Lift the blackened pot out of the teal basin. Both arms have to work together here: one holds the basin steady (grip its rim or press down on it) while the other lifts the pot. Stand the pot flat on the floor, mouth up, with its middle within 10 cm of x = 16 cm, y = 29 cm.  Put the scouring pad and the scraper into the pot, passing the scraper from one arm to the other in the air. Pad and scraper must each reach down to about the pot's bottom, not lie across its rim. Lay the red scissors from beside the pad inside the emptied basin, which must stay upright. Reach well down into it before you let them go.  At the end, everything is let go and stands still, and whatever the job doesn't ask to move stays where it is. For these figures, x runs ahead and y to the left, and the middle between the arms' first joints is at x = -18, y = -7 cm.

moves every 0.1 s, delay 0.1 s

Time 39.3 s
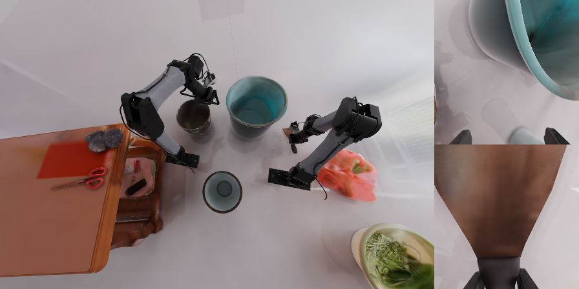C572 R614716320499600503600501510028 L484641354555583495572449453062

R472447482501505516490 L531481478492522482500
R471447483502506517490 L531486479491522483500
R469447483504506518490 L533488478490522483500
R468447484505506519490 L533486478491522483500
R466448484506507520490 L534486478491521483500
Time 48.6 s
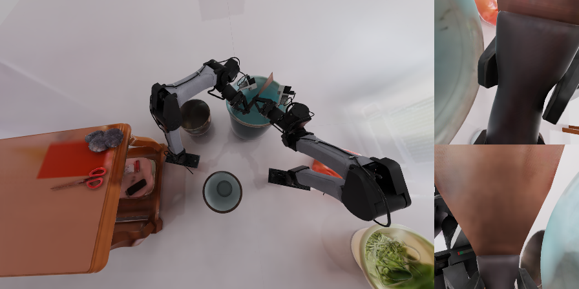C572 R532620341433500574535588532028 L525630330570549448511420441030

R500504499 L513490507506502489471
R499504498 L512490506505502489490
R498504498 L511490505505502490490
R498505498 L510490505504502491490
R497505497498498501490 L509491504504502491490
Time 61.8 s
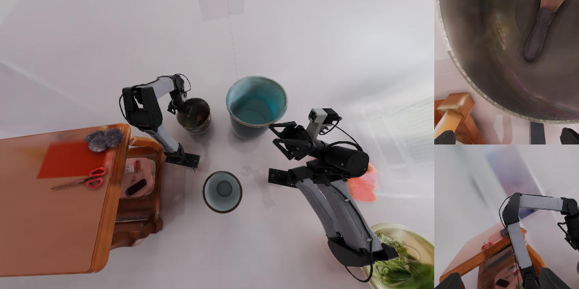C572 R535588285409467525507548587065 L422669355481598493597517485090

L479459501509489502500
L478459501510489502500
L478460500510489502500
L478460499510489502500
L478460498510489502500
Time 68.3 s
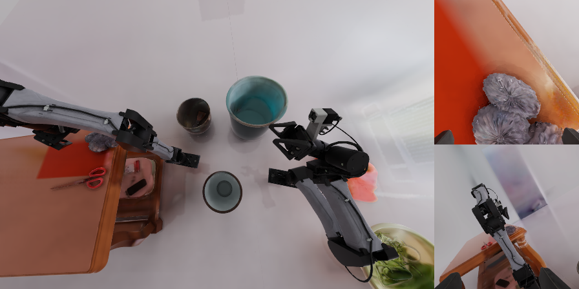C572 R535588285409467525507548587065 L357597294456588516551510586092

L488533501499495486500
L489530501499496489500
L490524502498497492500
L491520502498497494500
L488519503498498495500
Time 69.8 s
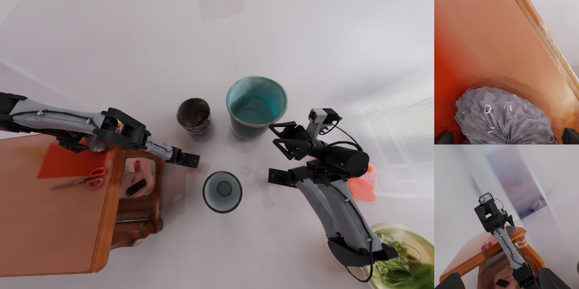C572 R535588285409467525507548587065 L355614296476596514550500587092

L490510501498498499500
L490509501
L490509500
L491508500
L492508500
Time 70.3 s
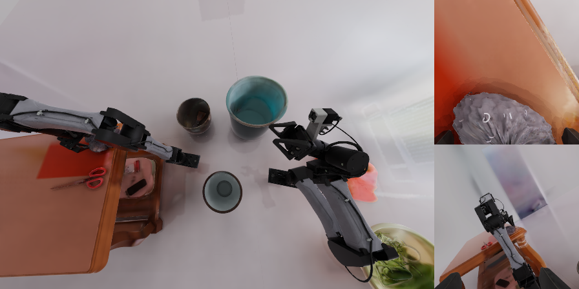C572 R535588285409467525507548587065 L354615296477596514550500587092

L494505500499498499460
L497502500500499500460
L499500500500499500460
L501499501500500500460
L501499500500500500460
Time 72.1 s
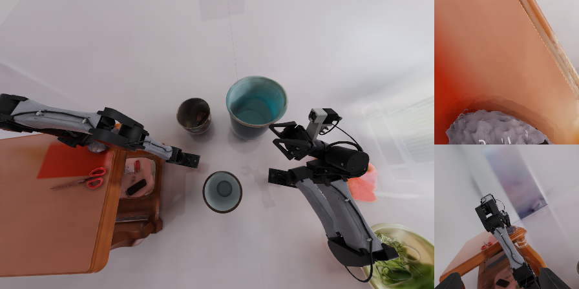C572 R535588285409467525507548587065 L351615296475596512548501588035

L512465509502499509490
L518463514502497510490
L527466518501496510490
L532466518501495511490
L535471518500495511490
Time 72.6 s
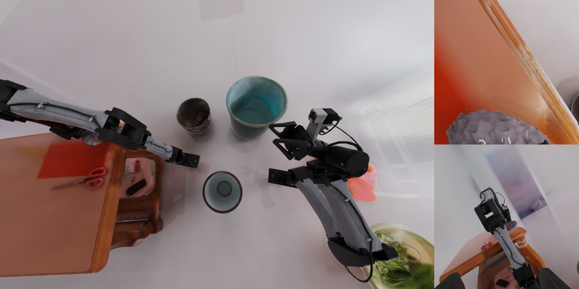C572 R535588285409467525507548587065 L356605304465593514549505587035

L534478518500494510490
L532489520499495508490
L530499520499494506490
L526504521499495506490
L523505522499495507490
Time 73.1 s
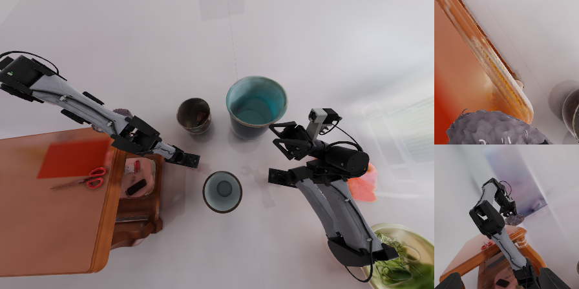C572 R535588285409467525507548587065 L372602317459590513551511585035

L519505524501496508490
L517506525502496508490
L515509525503496508490
L514511526503497508490
L513513527504497508490
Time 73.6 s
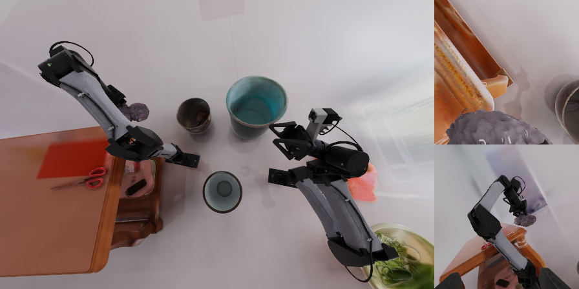C572 R535588285409467525507548587065 L382608328458590512555515582035

L512513527504497508490
L511515527505497507490
L510516527505498507490
L509519527504498507490
L510521528504498507490
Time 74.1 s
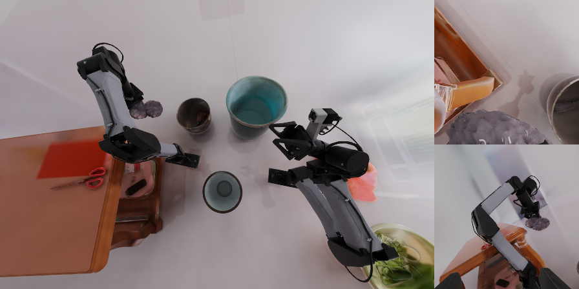C572 R535588285409467525507548587065 L391618339456589514558517580035

L510523529503498506490
L510526530503499506490
L509528530502499505490
L510528530502499505490
L510528530502499506490
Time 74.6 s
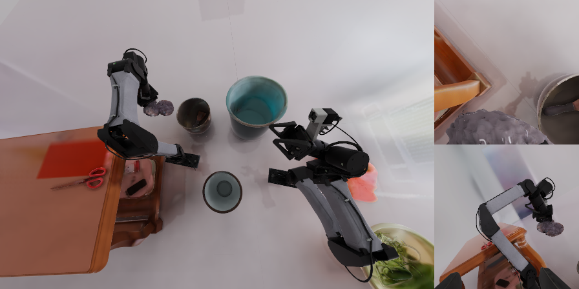C572 R535588285409467525507548587065 L398629349454588515561519577035

L512529529502500506490
L512530528502500506490
L511530527502499505490
L511530527502499505490
L512531526502500506490
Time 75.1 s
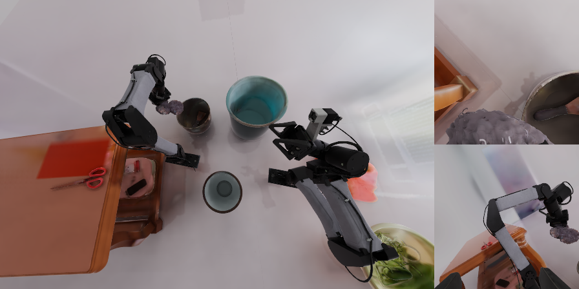C572 R535588285409467525507548587065 L406642359453587515564522574034

L513532525501500506490
L513533524501500506490
L512534523501500506490
L512535522502500506490
L512535521502500505490
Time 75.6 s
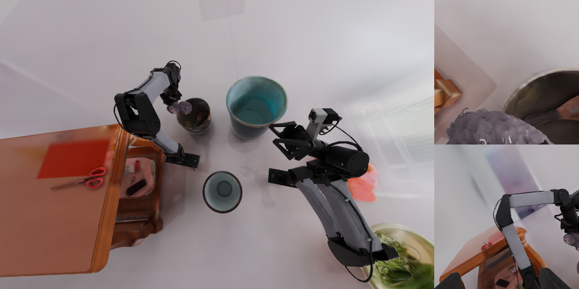C572 R535588285409467525507548587065 L414656368451586515566525571034

L512536520502500505490
L511537518502500505490
L511538516501500505490
L510540514501500505490
L509541512502500504490
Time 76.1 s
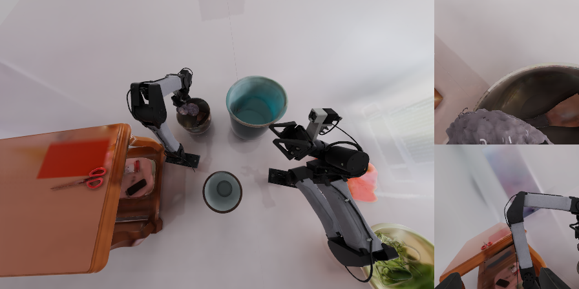C572 R535588285409467525507548587065 L421671375450585516567526569034

L507542508503499504490
L506543505503499504490
L505544502503498503490
L504544500503499503490
L503544497503499503490
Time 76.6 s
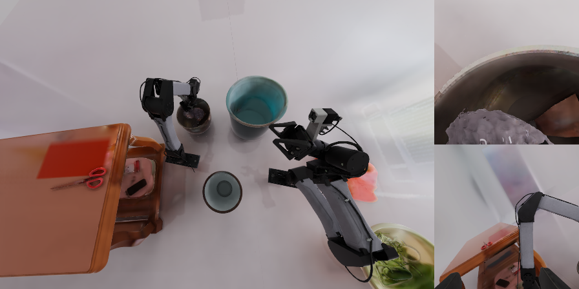C572 R535588285409467525507548587065 L426689377450585517568526569034

L503544495502499503490
L501530497502499503490
L498526495501499504490
L496523494501500504490
L495526491499500504490
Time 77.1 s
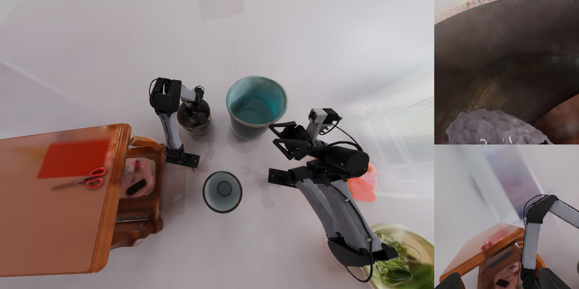C572 R535588285409467525507548587065 L428701376451585518568524569034

L494526487498500505490
L494521489498500505490
L494517491499500505490
L494513492499499505490
L493511491498499505490
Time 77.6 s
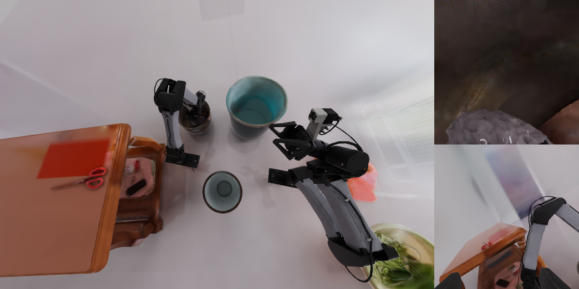C572 R535588285409467525507548587065 L428709373451585517568526568034

L492510489497499505490
L491510487497500505490
L491510486496500505490
L491509486496500505490
L492507489497500505490
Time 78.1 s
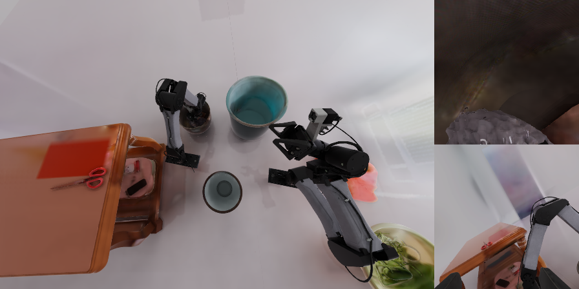C572 R535588285409467525507548587065 L428711371450585516568527568034

L492505491497500505490
L492504491497500505490
L492504491497500505490
L493504491498500505540
L493503492498500504540
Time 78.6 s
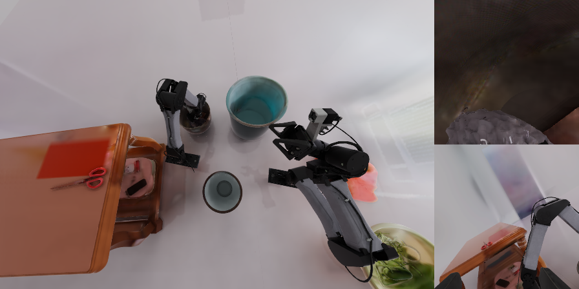C572 R535588285409467525507548587065 L427712370449585515568529568041

L495502494498500503540
L498500498499500502511
L499500500500500501506
hold
hold
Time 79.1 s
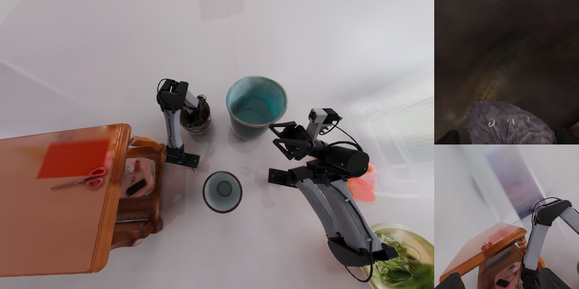C572 R535588285409467525507548587065 L426713369446583514567532567082

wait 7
L499489497498500500500
L498478494497500500500
L499464491495499501500
L501451492496499501500
L505443495498498500500
L508441498500497500500
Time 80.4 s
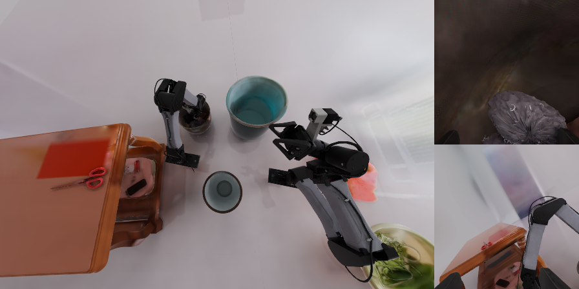C572 R535588285409467525507548587065 L426704366445583510566536566082

L507442499501497499500
L504443497501496499500
L500443493502496499500
L498443491502495498500
L495444487502495498500
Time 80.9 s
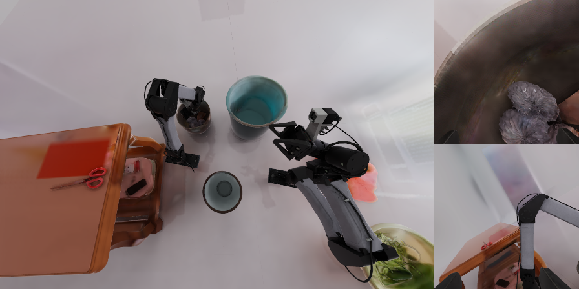C572 R535588285409467525507548587065 L427687365445583509563535569082

L493445486502495498500
L490447482502495498500
L489448480502495498500
L486449478502494497460
L483451476502493497460
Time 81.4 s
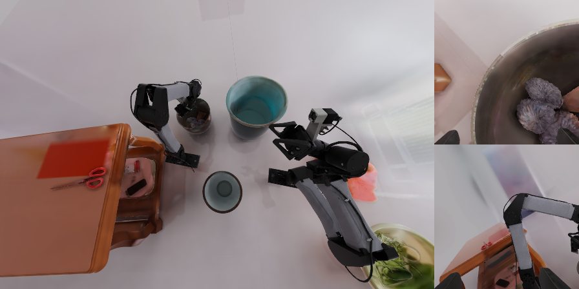C572 R535588285409467525507548587065 L425670361445583510561531573064

L482453474501493497479
L482454473501494497500
L483455472502494497500
L483455471502494497500
L483456471502494496500
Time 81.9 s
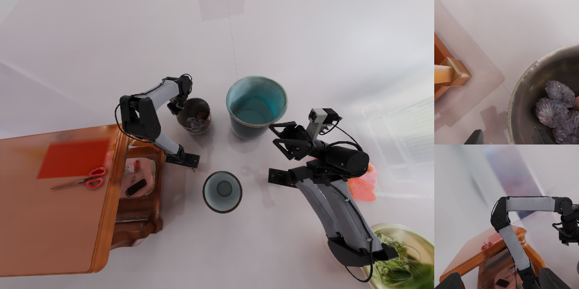C572 R535588285409467525507548587065 L418656352445583508555529578043

L482457470502494496500
L482458469502494496500
L484459468502495496500
L484460468502496496500
L485461467501497496500
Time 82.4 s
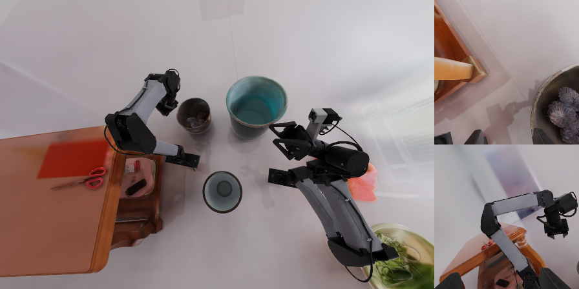C572 R535588285409467525507548587065 L411642343445583507548524584043

L485462467501497496500
L485463467501498496500
L486463466502498496500
L486464465502499496500
L487464465502499495500
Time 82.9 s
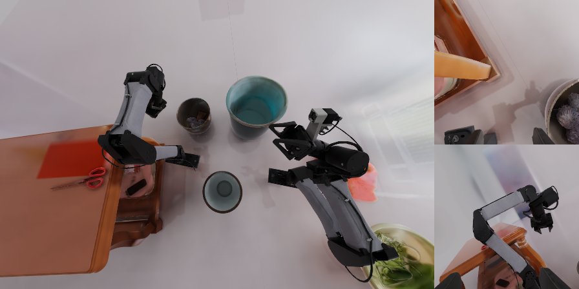C572 R535588285409467525507548587065 L403630333445584506541521589043

L488465466502499495500
L489466467503499496500
L490468467503500496500
L489468467504500496500
L489468469505500497500
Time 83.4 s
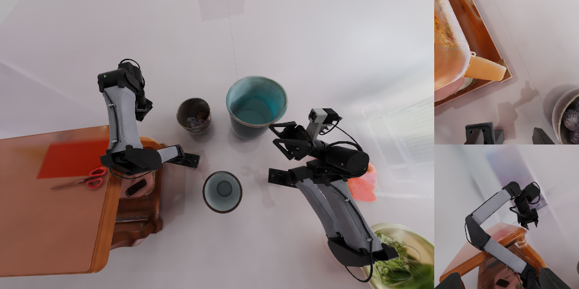C572 R535588285409467525507548587065 L395618322447584503533517593043

L489469471505501497500
L490470472505501497500
L489473471505502497500
L489474471504502498500
L489476471504502498500
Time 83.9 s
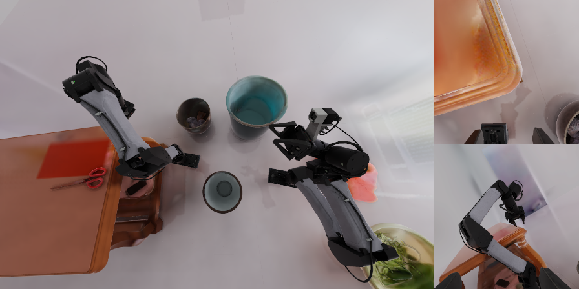C572 R535588285409467525507548587065 L386609309448585500522514597043

L488476473505503499500
L485477475505502500500
L483479477505502501500
L481480479504502501500
L480480478504501502500
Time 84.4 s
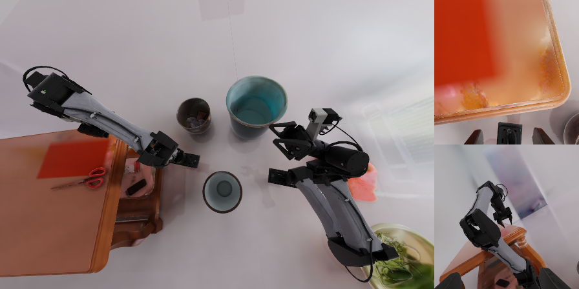C572 R535588285409467525507548587065 L378603294451587494509512599043

L479479477505501504500
L479480476505501504500
L478481476504501505500
L477480477504501506500
L477481475504501506500
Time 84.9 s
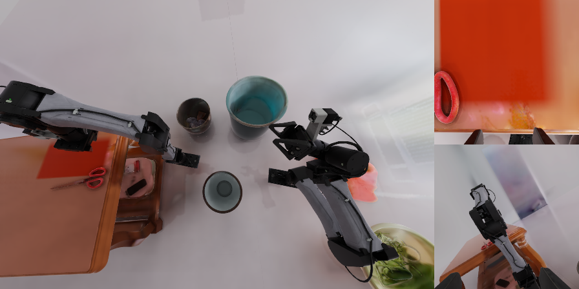C572 R535588285409467525507548587065 L369599279454588488496511599043

L476480474504500507500
L476481473503500507500
L476481474503501508500
L477482473503500508500
L479482474503500508500
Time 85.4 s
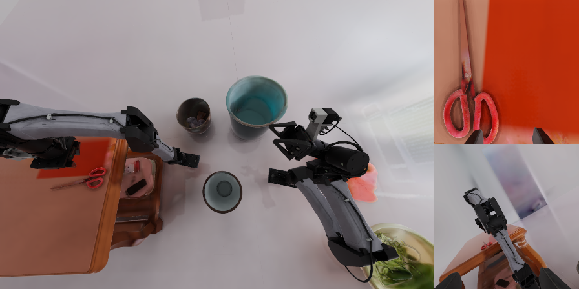C572 R535588285409467525507548587065 L360597264456588484485510598043

L483484484502502508500
L486485488502503507500
L489486491502503507500
L489485489502502507500
L491487492502502507500
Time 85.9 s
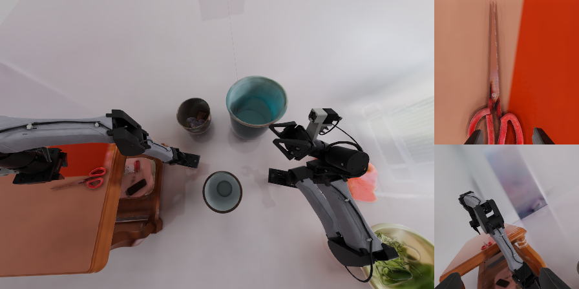C572 R535588285409467525507548587065 L355596255456588482479509597043

L493487497502503507500
L494487499502504507500
L494486499501504507500
L493487497501503507500
L493488497501503506500
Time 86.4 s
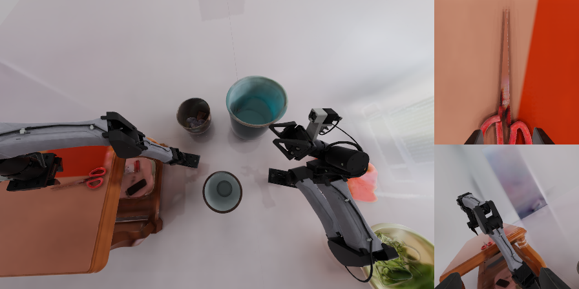C572 R535588285409467525507548587065 L354595251456588482477509597043

L493487497501503507500
L494487498501503507500
L496488501501504506500
L496487503501504507500
L496488504501504507500
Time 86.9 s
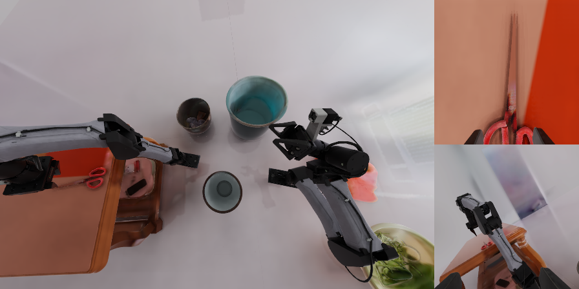C572 R535588285409467525507548587065 L353595249456588481475509596043

L497488505501504506500
L497488505501504506500
L497488504501504506500
L498492503501503504500
L499495502500502503500
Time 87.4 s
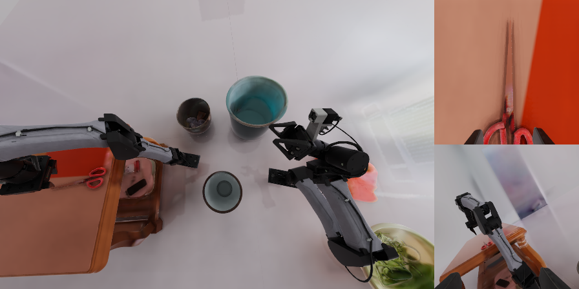C572 R535588285409467525507548587065 L352593250452586483477507597043

L499496502
L500497501
L500497500
L500497500
L500497500
L500497500
L500498500
hold
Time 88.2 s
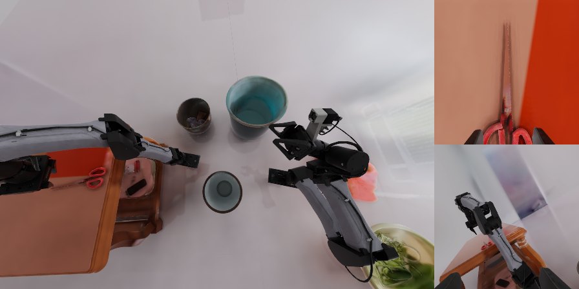C572 R535588285409467525507548587065 L352593250451586484478506597043

hold
L500502499
L499504499
L499503499
L499503499
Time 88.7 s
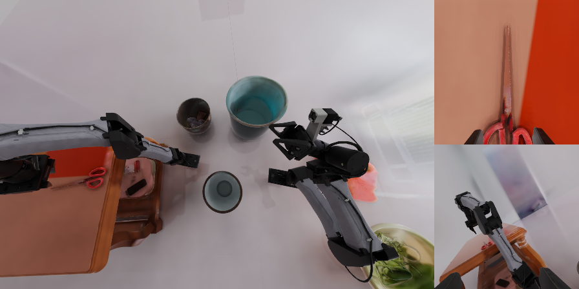C572 R535588285409467525507548587065 L352592250450585483478507597043

L499502499
L499502499
L498512498502500495500
L497522496504500491500
L495535495506500487500
L493546494508501484500
L495538495506501486500
L494532495505500489500
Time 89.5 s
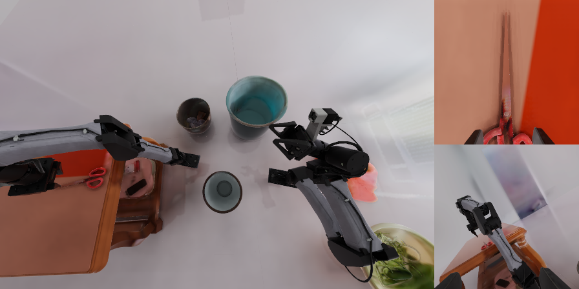C572 R535588285409467525507548587065 L350602249460591488479504598043

L494527496504500492500
L494528496504500492500
L493523496503500493500
L493520496503500494500
L494518497503500495500
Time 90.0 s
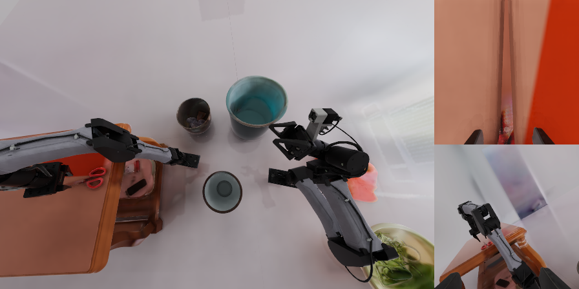C572 R535588285409467525507548587065 L348608248466593490479502598043

L495519498503500495500
L495519498503500495500
L495516498503500495500
L496516499503500495500
L498516500503500494500
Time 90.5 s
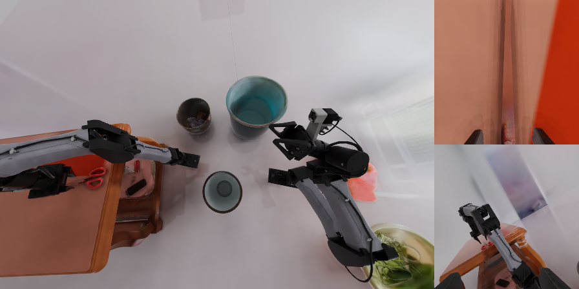C572 R535588285409467525507548587065 L347612248468594492479502598043

L499517501503500494500
L499517501503500494500
L500515500503500494500
L499512500502500495500
L500510500502500496500
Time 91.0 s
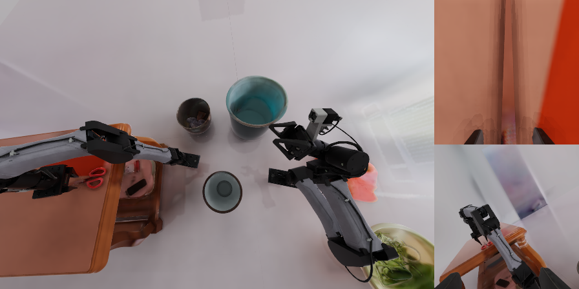C572 R535588285409467525507548587065 L347614248470595493479501598043

L500509500502500496500
L500509500502500496500
L500509501502500496500
L501506501502500497460
L503502501501500498460
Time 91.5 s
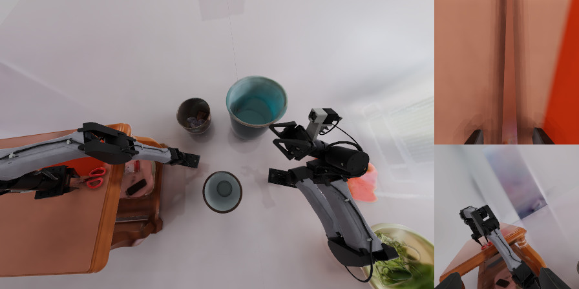C572 R535588285409467525507548587065 L346616247473596494479501598019

L504500502501500499481
L503500502501500499486
L503500502501500499486
L503500502501500499486
L502500502
L502500501
L502500501
L502500501
L501500502
L501500502
L501500502
L502500501
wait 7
L501499501
L501498501
L503480505499501504490
L504463509497501508490
L510450522496503513490
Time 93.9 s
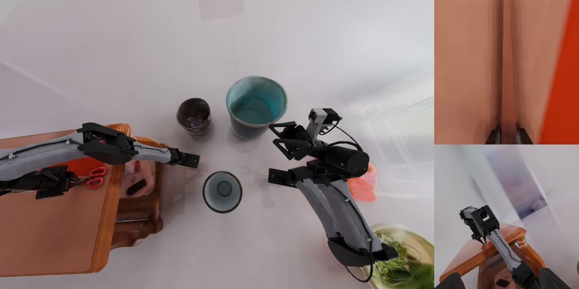C572 R535588285409467525507548587065 L347615248473596495480499598015

L515444532495504516490
L524455542497506513490
L528464543498505511490
L528478539500504506490
L526490536502503503490
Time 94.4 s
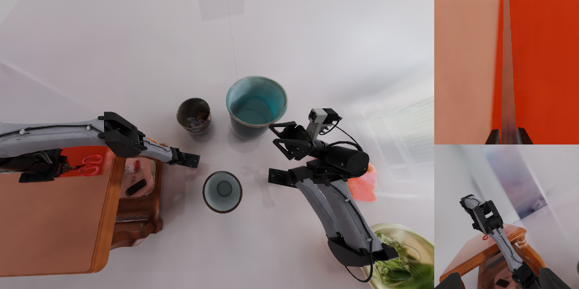C572 R535588285409467525507548587065 L354599263456590495490501600015

L524496535502503502490
L524497534502502501490
L525495535502503502490
L526495533502502503490
L527499531502502502490
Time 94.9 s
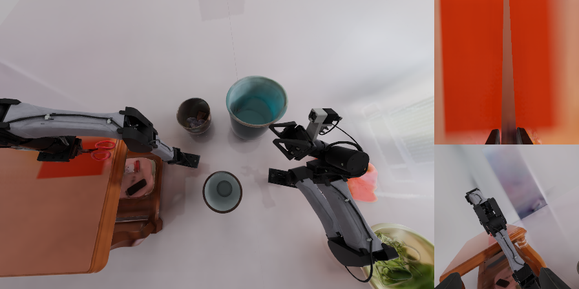C572 R535588285409467525507548587065 L363599279456590503501497600015

L527500530501501501490
L527501529501501501490
L525502526501501501490
L527504523501500500490
L526503523500500501490
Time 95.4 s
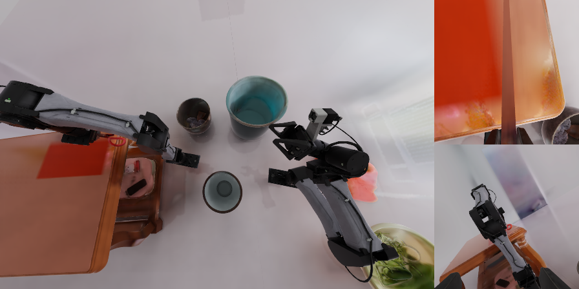C572 R535588285409467525507548587065 L374602296458590514513491599015

L525504522500499501490
L526504520500499501490
L525505519501499501490
L524504518501499501490
L524504518501499500490
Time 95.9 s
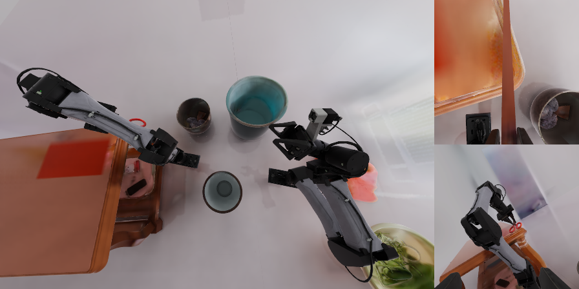C572 R535588285409467525507548587065 L387605309464590522525487596015

L524504519501498500490
L524505518501498500490
L525505516501498500490
L525504515502498500490
L525504516502498500490
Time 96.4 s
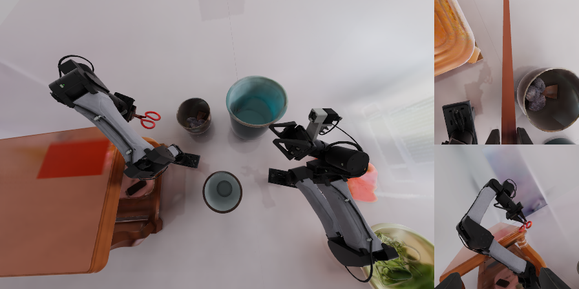C572 R535588285409467525507548587065 L401609321472592528537483591015

L526503515502499500490
L526503515502499500490
L525502515502499500490
L526501516501499499490
L526501517501499499490
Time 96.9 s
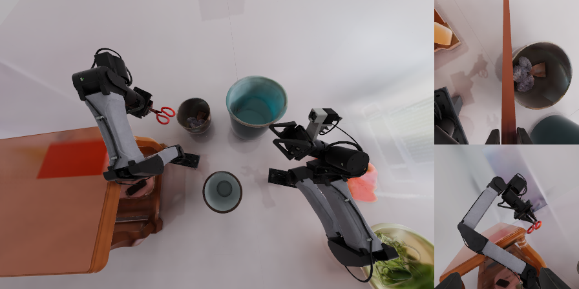C572 R535588285409467525507548587065 L417612329483593533547478586015

L527501518500499499490
L528500518501500500490
L529498518501500500490
L529495518503500500490
L530493520503500500490
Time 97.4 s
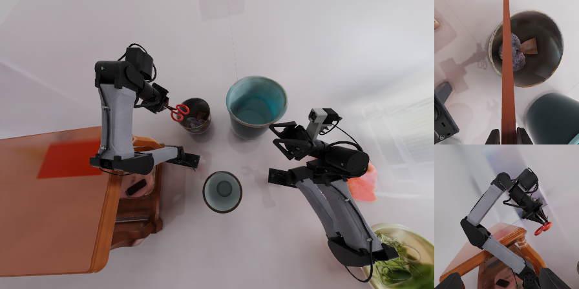C572 R535588285409467525507548587065 L433615334493596529555480581015

L532490521505500500490
L533488522506500500490
L534489522506500499490
L535489523506500499490
L537489524506501498490
